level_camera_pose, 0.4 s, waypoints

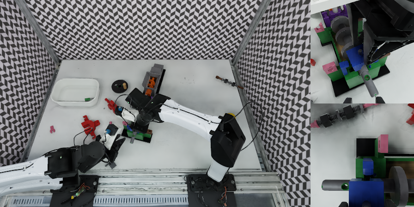R -79 746 337, -39 92 9, 23 1 97, 33. L -137 717 267, 55 49 68, 78 0 -63, 22. Camera 880, 1 85 52, 100 -1 0
R480686334461592509523501597033 L466679317555549568578500437022

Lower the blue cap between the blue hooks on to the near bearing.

R478685336460591510523500597000
